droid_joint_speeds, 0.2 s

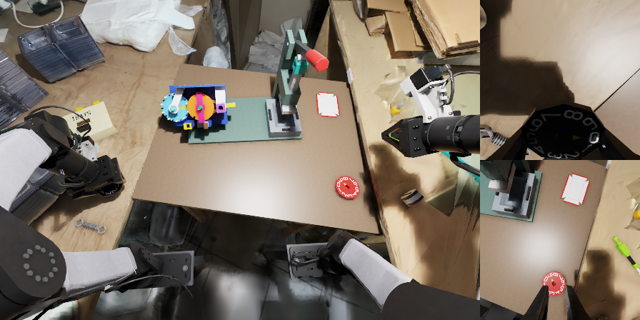R joints -38 68 74 -72 -22 -44, 242 -334 228, 52 9 -85, 18 -98 1, 19. L joints 28 88 55 -57 1 6, 219 354 52, 1 0 -100, 39 -92 0, 68. Camera 32 10 599, 41 -4 -91, -6 -100 1

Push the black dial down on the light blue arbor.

[0.00, 0.00, 0.00, 0.00, 0.00, 0.00, 0.79, -0.39, -0.10, 0.04, 0.24, -0.07, -0.15, 0.70]
